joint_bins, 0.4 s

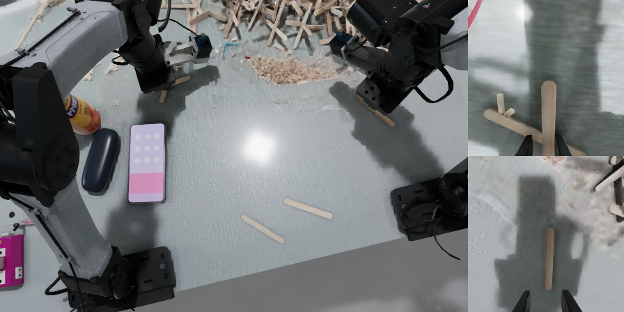R joints 23 80 47 -58 0 -10, 195 -229 64, 0 -1 -100, 53 -85 1, 27. L joints -24 123 87 -54 0 61, 361 152 14, -1 1 -100, -100 -9 1, 20. Camera 11 6 707, 22 6 -97, -23 -97 -11

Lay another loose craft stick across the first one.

129 129 128 128 129 129 77 128 127 128 127 128 129 9
